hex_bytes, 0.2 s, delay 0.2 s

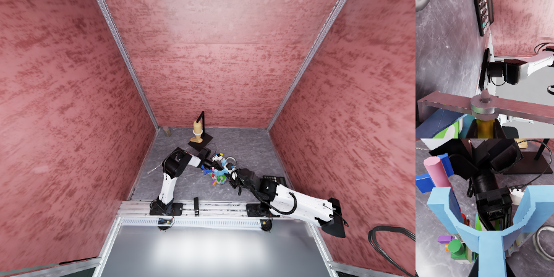R 125 691 297, -59 55 59, 67 -7 74, 14. L 112 800 359, 88 18 -44, 12 -98 -15, 14. Camera 873, 1 77 64, 100 -1 0

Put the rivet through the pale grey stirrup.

7F47E483680F7FF7EFFFF7E97E67D18018137F1FFF
